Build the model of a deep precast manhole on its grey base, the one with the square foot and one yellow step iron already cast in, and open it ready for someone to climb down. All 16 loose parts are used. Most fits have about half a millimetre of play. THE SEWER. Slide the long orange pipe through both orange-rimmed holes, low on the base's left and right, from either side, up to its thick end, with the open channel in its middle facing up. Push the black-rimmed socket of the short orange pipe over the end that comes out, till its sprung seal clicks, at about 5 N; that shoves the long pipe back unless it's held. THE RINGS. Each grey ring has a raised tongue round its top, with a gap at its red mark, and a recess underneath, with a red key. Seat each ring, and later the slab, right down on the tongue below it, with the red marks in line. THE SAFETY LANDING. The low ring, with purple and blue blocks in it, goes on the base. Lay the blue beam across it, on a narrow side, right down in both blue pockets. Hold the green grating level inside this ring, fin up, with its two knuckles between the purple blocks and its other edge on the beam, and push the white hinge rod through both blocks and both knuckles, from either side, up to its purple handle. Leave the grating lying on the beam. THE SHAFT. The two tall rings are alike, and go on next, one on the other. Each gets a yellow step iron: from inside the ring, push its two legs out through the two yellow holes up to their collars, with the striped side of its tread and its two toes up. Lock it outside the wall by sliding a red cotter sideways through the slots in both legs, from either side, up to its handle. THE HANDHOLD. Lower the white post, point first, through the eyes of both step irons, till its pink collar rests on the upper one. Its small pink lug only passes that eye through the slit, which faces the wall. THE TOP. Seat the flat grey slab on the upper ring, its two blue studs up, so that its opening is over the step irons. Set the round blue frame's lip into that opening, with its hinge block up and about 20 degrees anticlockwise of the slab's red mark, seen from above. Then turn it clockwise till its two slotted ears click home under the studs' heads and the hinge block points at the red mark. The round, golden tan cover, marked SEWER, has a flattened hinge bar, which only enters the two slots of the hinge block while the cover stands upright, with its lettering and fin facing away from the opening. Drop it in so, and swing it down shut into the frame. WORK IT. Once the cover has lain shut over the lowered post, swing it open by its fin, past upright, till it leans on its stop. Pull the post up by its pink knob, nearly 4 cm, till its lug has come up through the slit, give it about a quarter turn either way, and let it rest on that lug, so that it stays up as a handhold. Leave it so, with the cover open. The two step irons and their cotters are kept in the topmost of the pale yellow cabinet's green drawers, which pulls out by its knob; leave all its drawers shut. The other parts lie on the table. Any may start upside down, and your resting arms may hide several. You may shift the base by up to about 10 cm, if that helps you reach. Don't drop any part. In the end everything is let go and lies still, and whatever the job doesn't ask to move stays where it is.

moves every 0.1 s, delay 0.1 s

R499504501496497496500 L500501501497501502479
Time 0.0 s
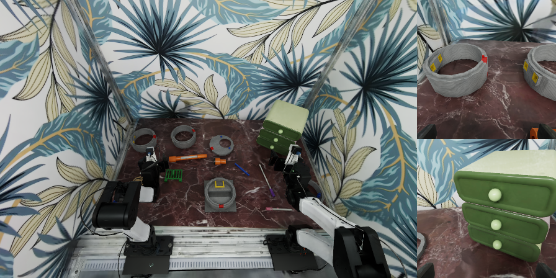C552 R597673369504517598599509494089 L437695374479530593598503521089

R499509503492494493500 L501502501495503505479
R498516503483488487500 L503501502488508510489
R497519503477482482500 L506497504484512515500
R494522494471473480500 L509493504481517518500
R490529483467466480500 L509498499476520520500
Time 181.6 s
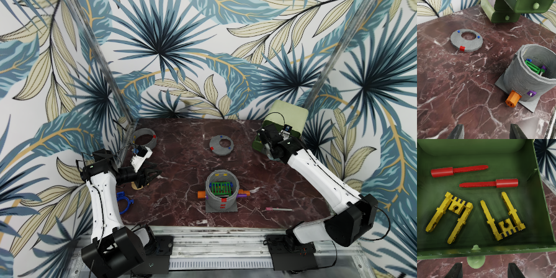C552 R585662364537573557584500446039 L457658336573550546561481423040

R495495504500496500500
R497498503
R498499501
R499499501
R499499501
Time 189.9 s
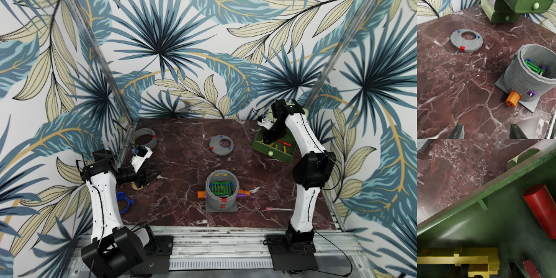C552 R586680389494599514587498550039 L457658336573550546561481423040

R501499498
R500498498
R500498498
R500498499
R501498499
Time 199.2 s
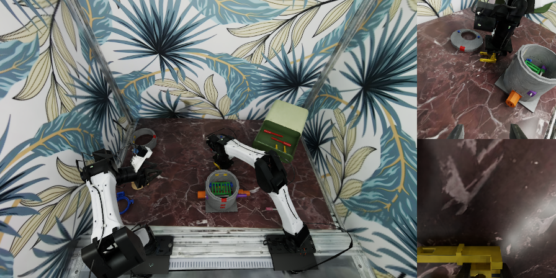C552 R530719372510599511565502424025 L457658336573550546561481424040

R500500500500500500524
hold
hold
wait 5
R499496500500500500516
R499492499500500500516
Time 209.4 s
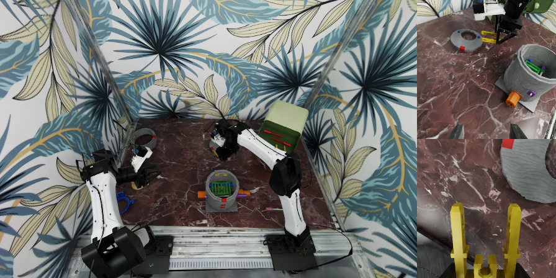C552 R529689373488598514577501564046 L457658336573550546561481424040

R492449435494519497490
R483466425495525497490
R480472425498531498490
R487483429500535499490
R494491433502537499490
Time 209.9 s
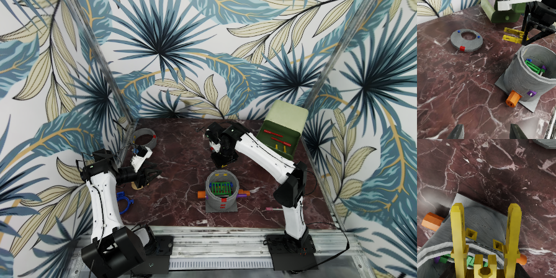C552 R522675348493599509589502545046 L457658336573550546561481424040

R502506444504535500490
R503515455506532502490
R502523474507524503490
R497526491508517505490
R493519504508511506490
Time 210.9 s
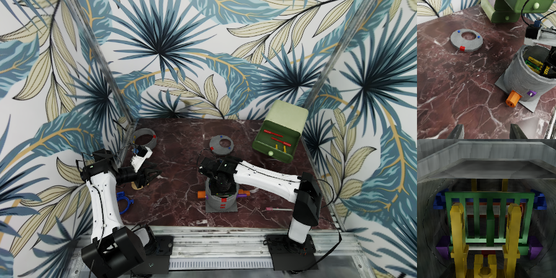C552 R523690325500599510600500505046 L457658336573550546561481424040

R500491504504500501490
R500490504504500502490
R500490503504500502490
R500491502503500502490
R500495501
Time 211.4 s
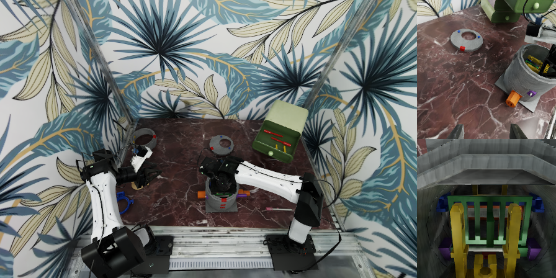C552 R523689326498599513600501505046 L457658336573550546561481424040

hold
hold
R499502499
R499502499
R499502499
R499502499
R499502499
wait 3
R502502502501500499490
R504503504502500498490
R504503507
R504503509
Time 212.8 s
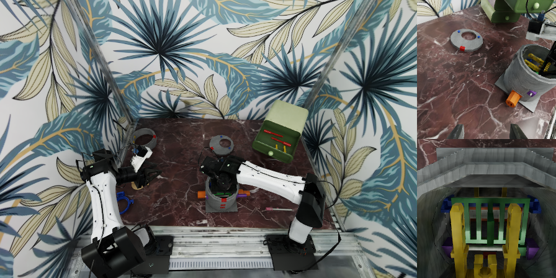C552 R523688327498599515600502505046 L457658336573550546561481424040

R504502508
R503503507
R502503505
R502503505
R502503505
R503503506
R502502505
R501500503
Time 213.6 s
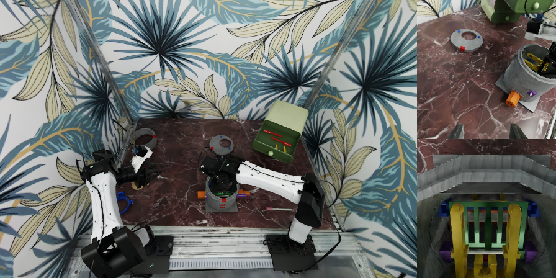C552 R523688328499599516600500505046 L457658336573550546561481424040

hold
hold
hold
hold
R499499502
R499499504
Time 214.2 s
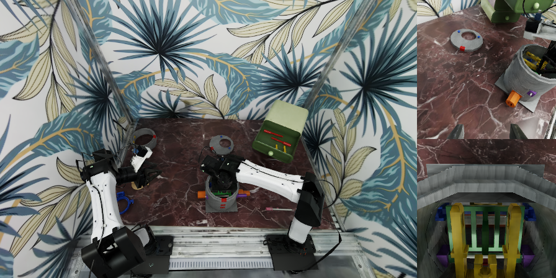C552 R524689329499599516600500505046 L457658336573550546561481424040

R500500505
R500500504
R501500504
R500499505
R500500506
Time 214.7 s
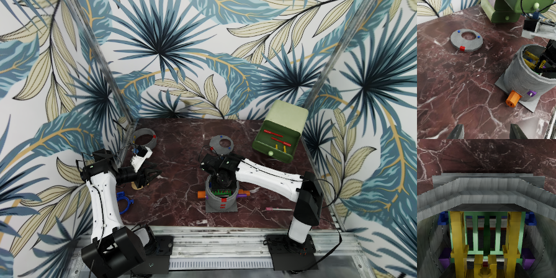C552 R524688330499599516600500505046 L457658336573550546561481424040

R499500507
R499500506
R499500506
R499500507
R499500506
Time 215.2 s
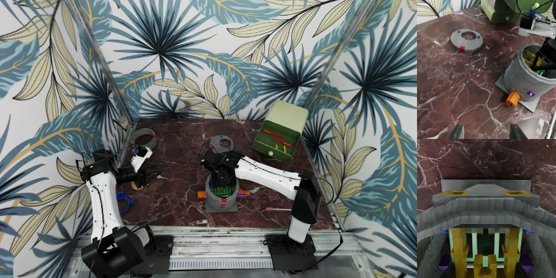C552 R524688333499599517600500505046 L457658336573550546561481424040

R499500506
R499500507
R499500507
R498500510
R499500512
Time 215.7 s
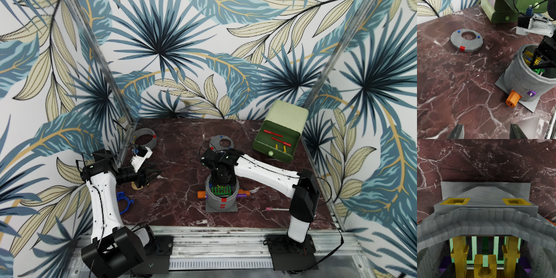C552 R524688335500599515600499506046 L457658336573550546561481424040

R498500511
R499501511
R499501513
R499501514
R500500500500500500490
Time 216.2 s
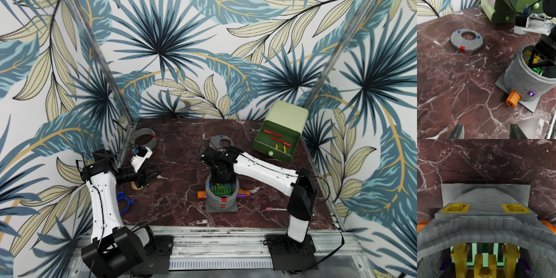C552 R524688336500599513600499506046 L457658336573550546561481424040

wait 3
R500501502
R500501502504501501490
R500502502505501501490
R501502503507502501490
R500500503504501501490
R500500500500500500490
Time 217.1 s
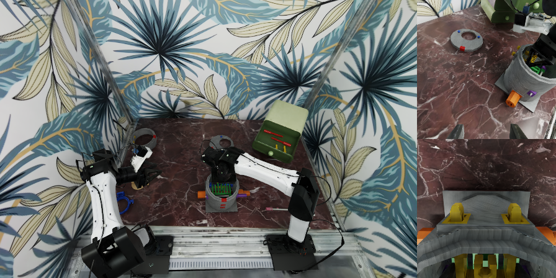C552 R524688338499598517600500505046 L457658336573550546561481424040

R500500500500500500490
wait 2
R500499500501501500490
R500499500503501500490
R500499503503502500490
R500498505
R500498507
R500498509
R500498508
R499498507
R498498507
R498498507
R498498507
R498498506
R498498506
R498498506
R500500500500500500490
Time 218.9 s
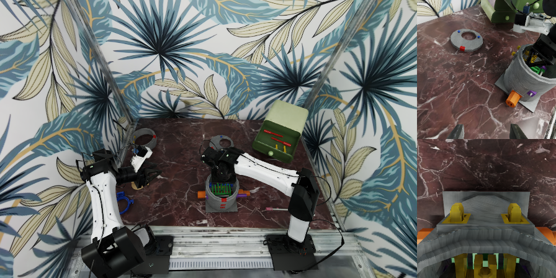C552 R524688338499598518600500505046 L457658336573550546561481424040

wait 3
R500498501498499500490
R500497501496499500490
R500497503497499500490
R500497505
R500498507
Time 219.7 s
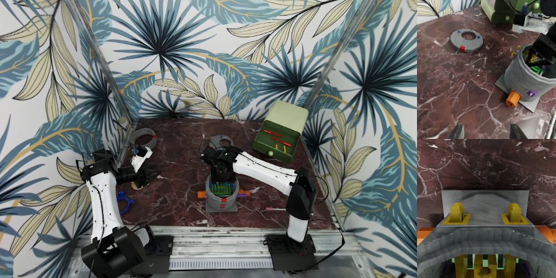C552 R523688338501599516600499505046 L457658336573550546561481424040

R500498509
R500498508
R500498506
R500498503
R500498503
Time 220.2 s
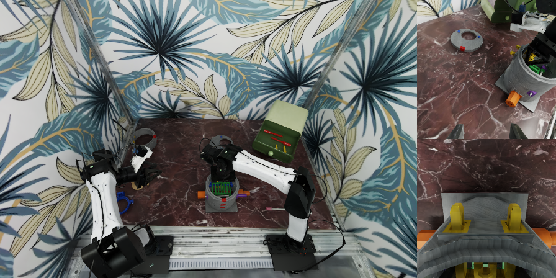C552 R524688339501599515600498505046 L457658336573550546561481424040

R500498503
R500498503
R500498503
R500498503
R500498503
R500498503
R499499501500500501514
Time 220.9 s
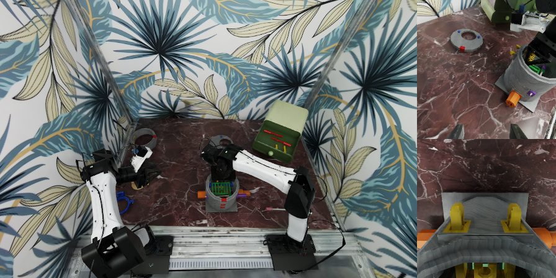C552 R524688339500599515600499505046 L457658336573550546561481424040

R500500500500500500509
R500500500500500500508
R499502492497499500500
R499502491497499500500
R499502491497499500500
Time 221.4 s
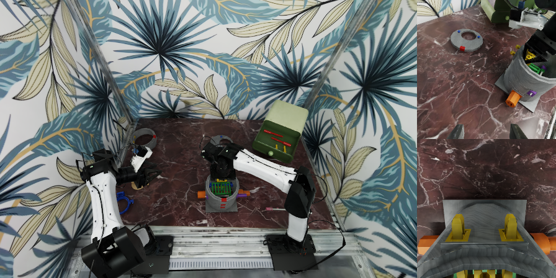C552 R524687341500598518600499504055 L457658336573550546561481424040

R500502491497499500500
R500502492497499500500
R501503493497500500500
R501502493497500500500
R501503493497500499500
R501502494497500500500
R501502494
R500502495
R500501496
R500500497
R501500498
R501499498
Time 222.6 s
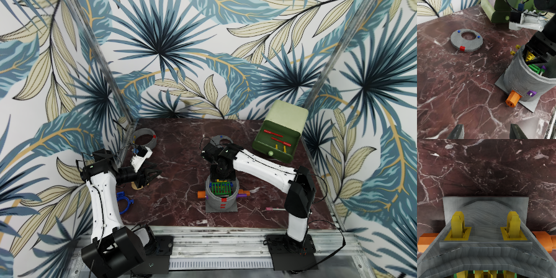C552 R523688341499599516600500505055 L457658336573550546561481424040

hold
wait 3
R501495499
R500492499
R500484499
R498476499
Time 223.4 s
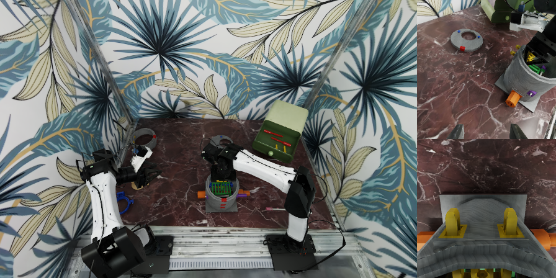C552 R524688340501599514600498505055 L457658336573550546561481424040

R501467505502497502500
R506463510501495502500
R518459523502490503500
R527456533502485504500
R543453545505480504500
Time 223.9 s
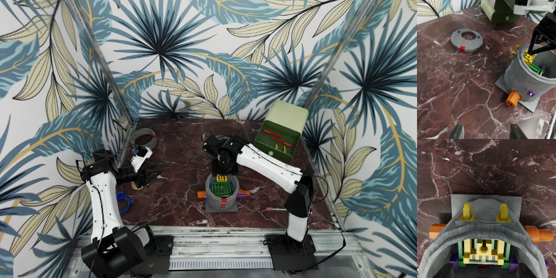C552 R525677343497599516600502509055 L457658336573550546561481424040

R550447548507474504500
R554445543510470504500
R554446538512468503500
R558455532512467500500
R561462532513466498500
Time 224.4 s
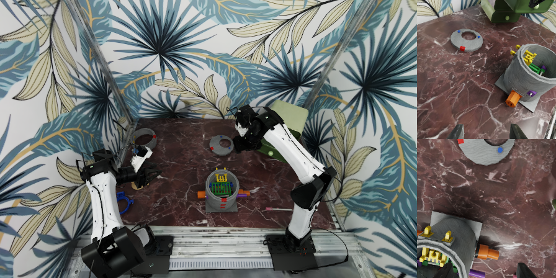C552 R548659364489597523595504530055 L457658336573550546561481424040

R561479533510465496500
R560492533508465494500
R563506534506464493500
R565520536504463492500
R564528533502464493500
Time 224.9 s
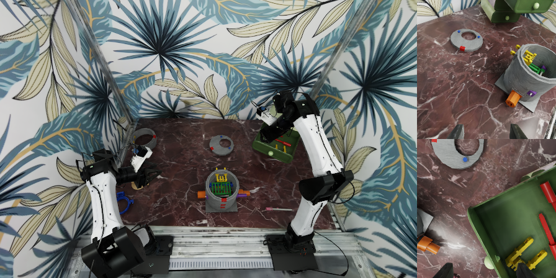C552 R577653376487595528581494559055 L457658336573550546561481424040

R564528531504466495500
R553525526506469497500
R544523523507472498500
R526522518506478499500
R512523516504483500500
